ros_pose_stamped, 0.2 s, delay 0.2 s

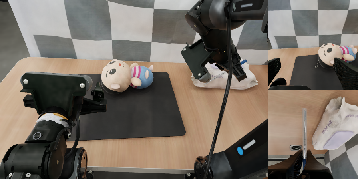R 283 -244 141, 24 -58 -78, 96 25 11, 7. L 177 160 153, 98 3 -21, 1 -100 -6, 100. Camera -156 11 467, 72 2 -69, 4 -100 1
right_pose: {position: {x: 0.2829, y: -0.2436, z: 0.1414}, orientation: {x: 0.592, y: 0.735, z: -0.158, w: 0.289}}
right_gripper: {position: 0.0071}
left_pose: {position: {x: 0.1769, y: 0.1604, z: 0.1529}, orientation: {x: -0.777, y: 0.014, z: -0.628, w: 0.029}}
left_gripper: {position: 0.0998}

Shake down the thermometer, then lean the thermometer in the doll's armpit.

right_pose: {position: {x: 0.2854, y: -0.2436, z: 0.1367}, orientation: {x: 0.597, y: 0.733, z: -0.155, w: 0.288}}
right_gripper: {position: 0.0000}
left_pose: {position: {x: 0.1770, y: 0.1604, z: 0.1531}, orientation: {x: -0.777, y: 0.014, z: -0.629, w: 0.029}}
